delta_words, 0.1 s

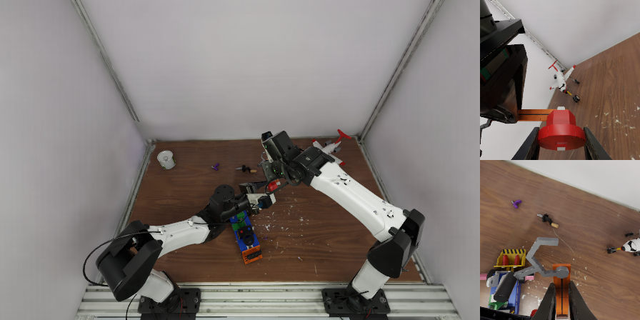R 89 615 473, -15 77 62, 93 -10 34, 16. L 74 656 411, 85 9 51, 31 70 -65, 43. Camera 879, -3 77 64, 100 4 0

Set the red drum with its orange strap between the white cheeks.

R left 2 near 1 tipaway 0 close 4 L close 10
